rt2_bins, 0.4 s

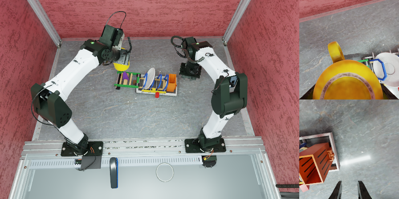R 327 -235 131, 10 -3 -100, -27 -96 0, 26. L 390 107 244, 59 -15 -79, -27 -96 -2, 81. Camera -195 -17 917, 46 -2 -89, -3 -100 0

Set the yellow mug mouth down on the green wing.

0 128 128 128 128 128 128 189 126 127 118 128 129 127 152
